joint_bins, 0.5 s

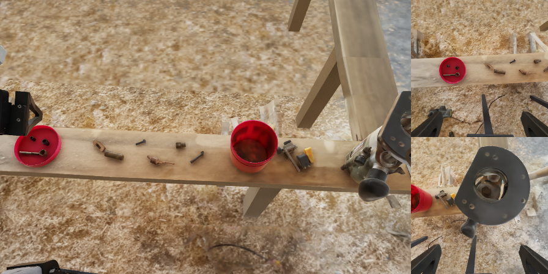R joints -14 76 99 -84 -5 -11, 274 -359 318, 48 -2 -88, -2 -100 1, 92. L joints 13 78 98 -84 6 11, 277 360 307, 44 1 -90, 3 -100 0, 92. Camera 61 -11 766, 42 6 -91, 12 -99 -1

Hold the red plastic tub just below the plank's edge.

176 117 114 139 140 156 105 128 128 128 128 128 128 255
